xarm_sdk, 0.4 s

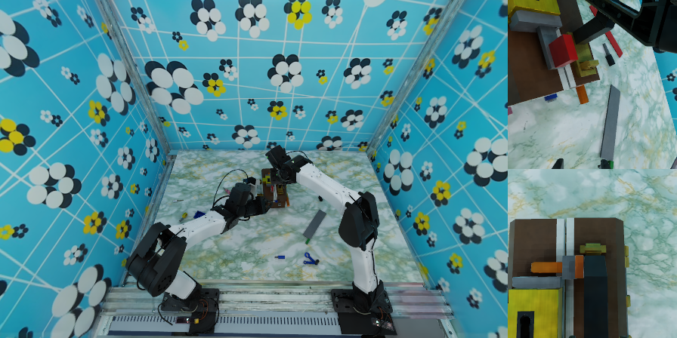R 443 -37 157, 53 2 -85, 4 -100 0, 25. L 319 21 142, 46 -73 -52, -27 -67 69, 23. Camera -118 69 883, 64 1 -77, 1 -100 -1
right.set_servo_cartesian([442.5, -36.7, 157.4, -180.0, -32.1, 2.4])
right.set_gripper_position(235)
left.set_servo_cartesian([319.2, 21.0, 141.7, 126.6, -30.1, 11.7])
left.set_gripper_position(214)

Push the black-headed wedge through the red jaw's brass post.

right.set_servo_cartesian([447.2, -35.9, 164.8, -179.7, -33.5, 1.7])
right.set_gripper_position(244)
left.set_servo_cartesian([319.1, 20.7, 141.8, 126.7, -30.1, 11.7])
left.set_gripper_position(219)
